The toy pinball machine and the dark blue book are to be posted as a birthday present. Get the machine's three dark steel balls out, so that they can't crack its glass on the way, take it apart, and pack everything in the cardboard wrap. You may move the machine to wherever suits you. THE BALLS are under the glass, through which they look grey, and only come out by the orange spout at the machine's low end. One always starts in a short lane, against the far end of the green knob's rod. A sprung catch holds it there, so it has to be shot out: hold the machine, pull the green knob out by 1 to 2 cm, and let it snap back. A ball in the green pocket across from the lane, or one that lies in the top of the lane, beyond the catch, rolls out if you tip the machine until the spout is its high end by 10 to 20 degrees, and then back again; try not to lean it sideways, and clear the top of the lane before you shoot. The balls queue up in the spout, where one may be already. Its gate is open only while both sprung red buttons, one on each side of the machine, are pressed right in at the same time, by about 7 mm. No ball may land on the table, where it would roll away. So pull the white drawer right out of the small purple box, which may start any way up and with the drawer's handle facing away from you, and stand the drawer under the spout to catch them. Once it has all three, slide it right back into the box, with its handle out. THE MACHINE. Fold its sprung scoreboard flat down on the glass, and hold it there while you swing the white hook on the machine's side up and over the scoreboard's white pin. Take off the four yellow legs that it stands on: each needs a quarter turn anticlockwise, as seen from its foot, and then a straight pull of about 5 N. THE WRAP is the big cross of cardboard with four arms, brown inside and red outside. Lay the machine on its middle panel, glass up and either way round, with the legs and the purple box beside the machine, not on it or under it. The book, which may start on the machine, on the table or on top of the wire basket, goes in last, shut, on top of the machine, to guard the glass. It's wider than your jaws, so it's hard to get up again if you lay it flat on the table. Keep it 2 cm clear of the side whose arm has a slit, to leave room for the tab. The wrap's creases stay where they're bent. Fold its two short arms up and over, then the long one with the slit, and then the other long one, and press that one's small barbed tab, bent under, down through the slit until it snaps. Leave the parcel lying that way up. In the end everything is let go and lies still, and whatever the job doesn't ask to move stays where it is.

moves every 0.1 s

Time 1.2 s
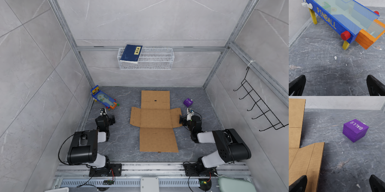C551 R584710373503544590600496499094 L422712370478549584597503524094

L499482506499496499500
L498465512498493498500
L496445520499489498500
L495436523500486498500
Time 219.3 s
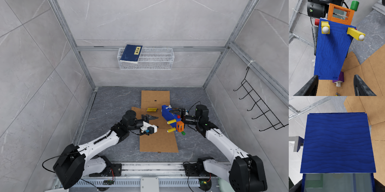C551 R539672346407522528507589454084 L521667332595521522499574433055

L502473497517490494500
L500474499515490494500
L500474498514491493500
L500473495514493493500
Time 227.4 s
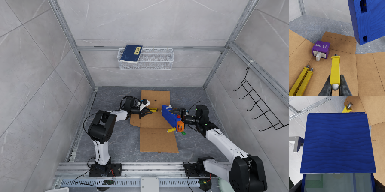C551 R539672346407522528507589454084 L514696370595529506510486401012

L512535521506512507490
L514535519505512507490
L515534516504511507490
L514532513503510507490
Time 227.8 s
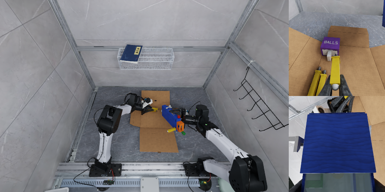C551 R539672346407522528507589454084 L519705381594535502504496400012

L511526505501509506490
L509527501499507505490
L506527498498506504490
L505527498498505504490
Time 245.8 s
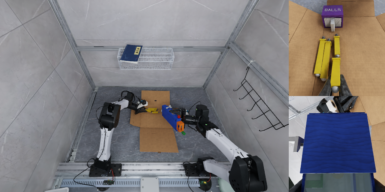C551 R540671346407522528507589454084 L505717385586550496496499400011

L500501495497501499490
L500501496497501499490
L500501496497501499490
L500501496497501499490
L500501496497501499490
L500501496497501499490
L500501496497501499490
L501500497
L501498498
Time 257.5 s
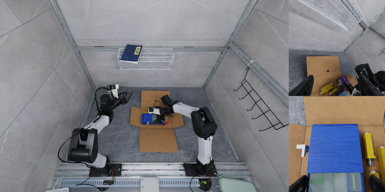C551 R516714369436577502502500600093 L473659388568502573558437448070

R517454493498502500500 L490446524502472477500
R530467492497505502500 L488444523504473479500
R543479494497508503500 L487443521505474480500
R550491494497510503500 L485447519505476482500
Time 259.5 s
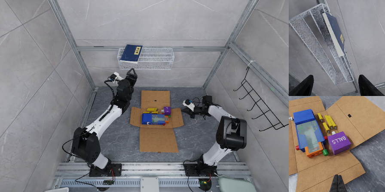C551 R571697375427558536542497590000 L478624401509492599534407489070

R522502489497504506500 L489484515502487490500
R516502489497503506500 L488490517502489492500
R515503489496503506500 L490492519502491494500
R516504490496503505500 L491491518503492495500
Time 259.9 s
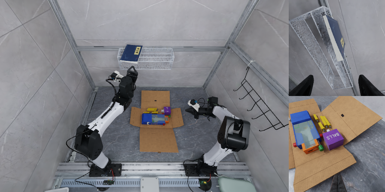C551 R580696374427554542548497588000 L478623405504494600531405493070

R512505491495503505500 L491489515504493495500
R509506492495502505500 L490487514505493495500
R508506493495502505500 L489487513505493495500
R508507493495502504500 L489486513505493495500
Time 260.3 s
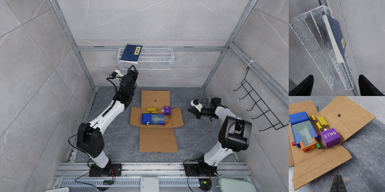C551 R583695374427552544550497587000 L479623407503494600530405493070

R508507492495502504500 L490487513505494495500
R507507492494502505500 L491487513505494495500
R505507493494501504500 L491488511505494495500
R502508493494501504500 L492489509505494496500
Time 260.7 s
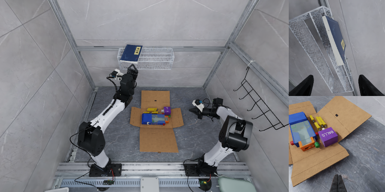C551 R586695375427551546551497586000 L478622408502494600530405494070

R499508492494500504500 L492489507505494496500
R499508491494500504500 L491488507505494496500
R499508491494501503500 L491488507505494496500
R499508492494501503500 L491488507505494496500
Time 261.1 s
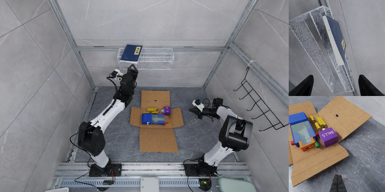C551 R586695375427551545551497586000 L478622409502494600530405494070

R499508492494501503500 L491488507505494496500
R499508492494501503500 L491488507505494496500
R500508492494501503500 L492489506505495496500
R499508492494501503500 L492490505505495496500
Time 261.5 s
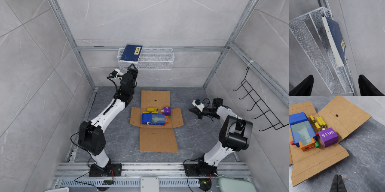C551 R586695375427551545551497586000 L478622409501494600530405494070

R499508492494501503500 L492490505505495496500
R499508492494501503500 L492490505505495496500
R499508492494501503500 L493489504505495496500
R500508492494501503500 L493489504505496496500
R499508492494501503500 L494490503504496497500
R499507493495501503500 L494490502504497497500
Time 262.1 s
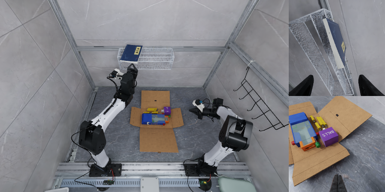C551 R586695374427551545551498586000 L477622410500494600529405494070

R499507493496500503500 L495490502504497497500
R499507494496500502500 L495491502504497497500
R499507494496500502500 L495491502504497497500
R498507494496500502500 L495491502504497497500
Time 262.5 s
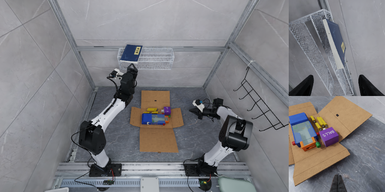C551 R586695374426551545551499586000 L477622410499494600529404494070

R498507494496500502500 L496491502504497497500
R499507495496500502500 L496491502504498497500
R499506494496500502500 L496492502504498498500
R499506495496500502500 L497493501503498498500
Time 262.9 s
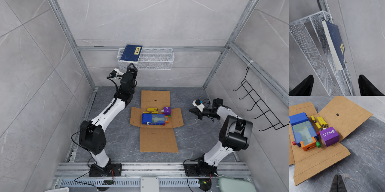C551 R586695374426551544551500586000 L477621410498492600528404493070

R499505495497500502500 L497493501503498498500
R499505495497500501500 L498494501503499499500
R499505496497500501500 L498494501503499499500
R499505496497500501500 L498494501503499499500
R499505496497500501500 L498495501
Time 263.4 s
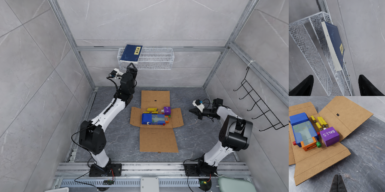C551 R586695374426551544551500586000 L477621410498492600528404493070

R499505496497500501500 L498495501
R499505496497500501500 L498495501
R499505496 L498495501
R499504497 L498496501
R500503497 L498496501
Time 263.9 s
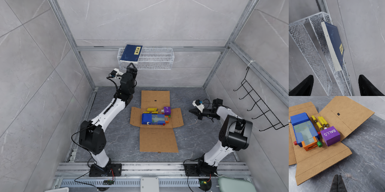C551 R586696373426551543551502586000 L477621410498492600528404493070

R500503498 L498495501
R500503498 L498496501
R500503498 L496497513503501492500
R500502498 L494499524505503485500
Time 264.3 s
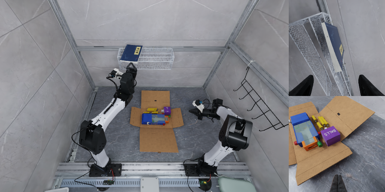C551 R586696373426551543551502586000 L476621410498492600527404492070

R500502498 L493500533506505479500
R500502498 L494502535507507476500
R500502498 L499497532507507479500
R500502498 L502491527507506484500
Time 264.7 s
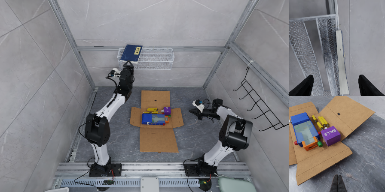C551 R586696373426551543551503586000 L472624422497490599508401490070

R500502498 L504486517506505489500
R500502499 L503486512505504493500
L502488511504503495500
L501491513503502497500
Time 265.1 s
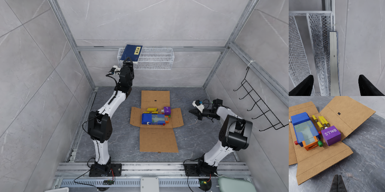C551 R586696373425551543551503586000 L473620428499485599498401485070

L502498511
L502502510
L502503509
L502501510
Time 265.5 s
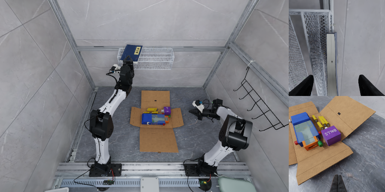C551 R586696373425551543551503586000 L473620430500484599497401484070

L501500511
L502501511
L502503508
L502505505
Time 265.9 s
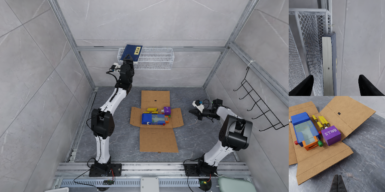C551 R586697373425551543551503586000 L473619433500484599497401484070

L502504503
L502503503
L502503503
L501503503
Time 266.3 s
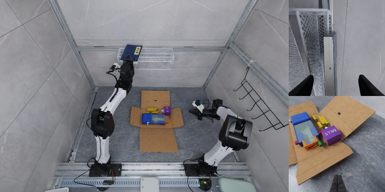C551 R586697373425551543551503586000 L473619433500484599497401484070

L501503503
L502503503
L501503503
L502503503
L502503503
L501503503
L501503503
L501503503
L502503503
L502503503
L501503502
L501501502
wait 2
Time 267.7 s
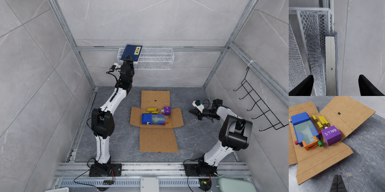C551 R586697373425551543551503586000 L473620433500485599497401485070

hold
L501502501
L501502501
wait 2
L501502504
L501502507
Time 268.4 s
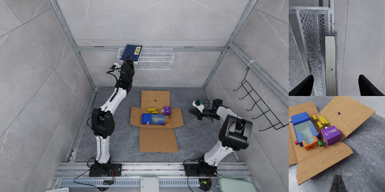C551 R586697373425551543551503586000 L473620434500485599497401485070

L501502507500500500460
L501502504499500500460
L500501501499500500460
L500499499500500500470
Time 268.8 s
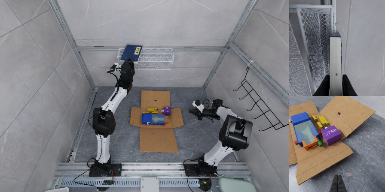C551 R586697373425551543551503586000 L473620435500485599497401485017

L500499499500500500480
L500499499500500500487
L500499499500500500487
L500499499500500500487
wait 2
L500489493
L500479486
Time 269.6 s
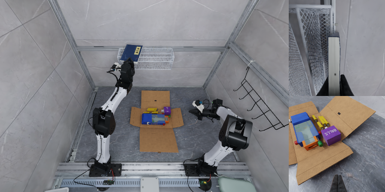C551 R586697373425551543551503586000 L473620435500486599497401486014

L500476472
L500474458
L497474455
L499473449503499500490
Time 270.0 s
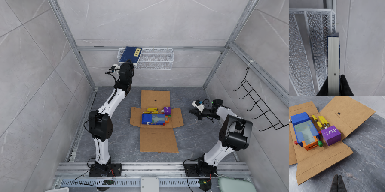C551 R586697373425551543551503586000 L473620428501491600498400491014

L499473447506499500490
L497472448507498499490
L495467445508499500490
L494465445509500499490
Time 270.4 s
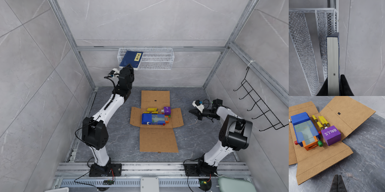C551 R586697373425551543551503586000 L474621416502494600499400494014

L492464445509501499490
L489460444509505500490
L487456443508509500490
L486455442507513501490
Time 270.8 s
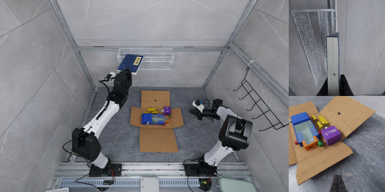C551 R586697373425551543551503586000 L473618402508496600501400496014

L491458455508511500490
L493467455507513501490
L498478453504517503490
L501486458503516504490
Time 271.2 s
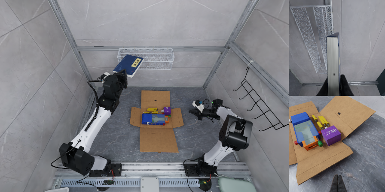C551 R586697373425551543551503586000 L470613392519497598501400496014

L505489456503519504490
L510492455504523504490
L516504457503526505490
L520510459503527506490
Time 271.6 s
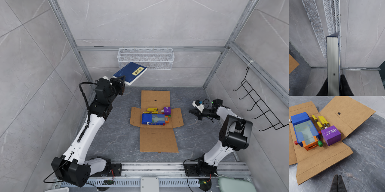C551 R586697373425551543551503586000 L470619381539505592505400504014

L520503469505521504490
L522506474506520504490
L522507477507520504490
L520507479508518503490
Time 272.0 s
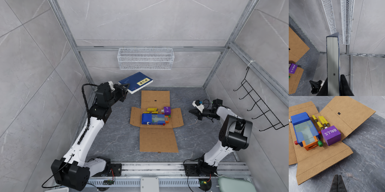C551 R586697373425551543551503586000 L477630375557515581510401511014

L521507481509518503490
L523506483511518502490
L525508485511519502490
L519496489513514501490
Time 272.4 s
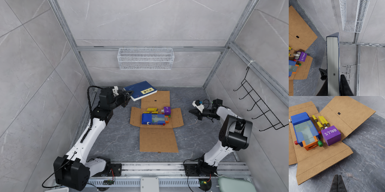C551 R586697373425551543551503586000 L482641372568521570515402514014

L520498493513514501490
L522504495513514501490
L527513495511516501490
L523508495510514501490
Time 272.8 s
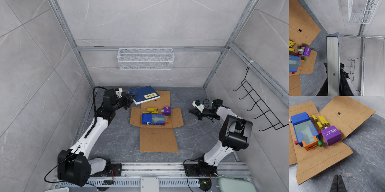C551 R586697373425551543551503586000 L486648371574522563518403513014

L523508495510514500490
L523507496512515500490
L527513496512516500490
L523508496511514500490
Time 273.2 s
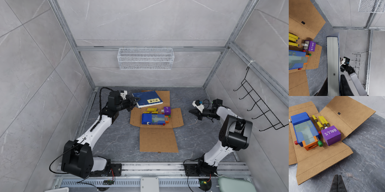C551 R586697373425551543551503586000 L492658371580526554522403514014

L523510495510514500490
L524509496511515500490
L528515496511516500490
L523510495510514499490
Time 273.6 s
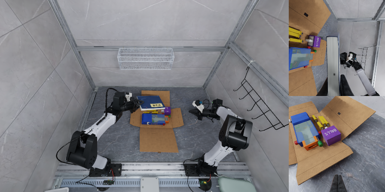C551 R586697373425551543551503586000 L499669372586530542526405514014

L523512495509514499490
L523512495509515499490
L526515496509517499490
L523509495509515499490
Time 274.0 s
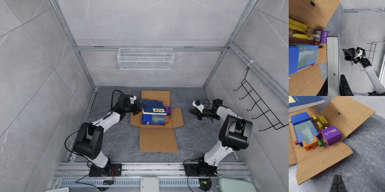C551 R586697373425551543551503586000 L504681371588534532531406515014

L521501496510514498490
L520492498512513497490
L520489499512512496490
L519491498511512496490
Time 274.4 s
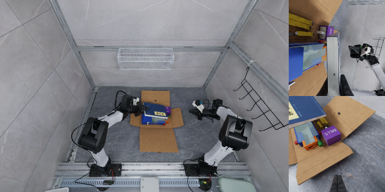C551 R586697373425551543551503586000 L507687371590536525534407513014

L516490497510511496490
L515488498510510495490
L514486498510509495490
L514486497509509495490
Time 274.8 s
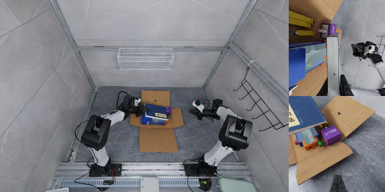C551 R586697373425551543551503586000 L509691371591537521535407512014

L514486497509509495490
L514486498509509495490
L512485498509508495490
L511483497509507495490
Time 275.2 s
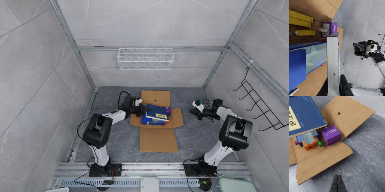C551 R586697373425551543551503586000 L510692371591537519535407511014

L510481497509507495490
L510480497509506495490
L509480497508506495490
L509481497508506495490
L509481497508506495490
L509481497508506495490
L509481497508506495490
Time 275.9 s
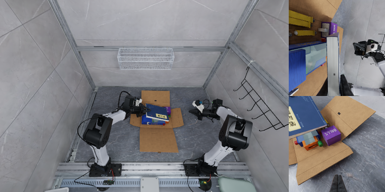C551 R586697373425551543551503586000 L511692371591537518535407510014

L509481497508506495490
L508482498507505495490
L505486499506504496490
L502491500504502498490
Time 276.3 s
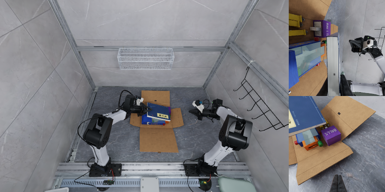C551 R586697373425551543551503586000 L513689370593533516532406504014

L500494500
L500495500
L500496500
L500496500
L499496500
L500496500
L499496500
L499496500
L500496500
L500496500
L499496500
L500496500
L500496500
L502505500
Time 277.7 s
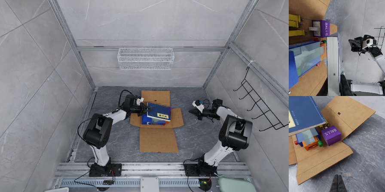C551 R586697373425551543551503586000 L513689370593532516532405503014

L505513499
L506521498
L505529497
L501531496498498501490
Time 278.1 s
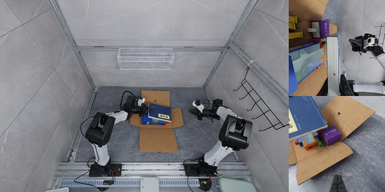C551 R586697373425551543551503586000 L516692370594530515531405499014

L498529497497498501490
L497520499498497501490
L497513499498497501490
L497510498498497501490
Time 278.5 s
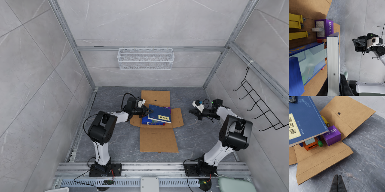C551 R586697373425551543551503586000 L516696370594530515531405498014

L496510498497497501490
L496511497496497501540
L496512497496497502540
L496514496495497502540
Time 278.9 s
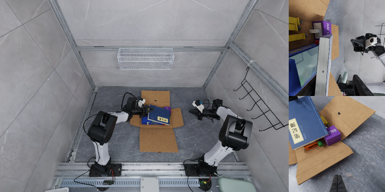C551 R586697373425551543551503586000 L516694371595529515529404496055

L495515496495497503528
L495516496494497503522
L495516495494497503509
L495516495494497503500
